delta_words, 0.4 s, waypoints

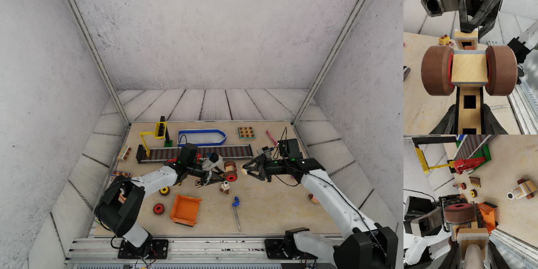R 180 652 376, -83 52 23, 46 85 -26, 30. L 82 700 369, 95 31 -11, -5 -20 -98, 31. Camera 880, -1 75 66, 100 1 0

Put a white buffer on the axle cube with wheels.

R left 4 up 15 near 1 tipaway 2 ccw 2 tipleft 2 close 30 L right 0 close 31
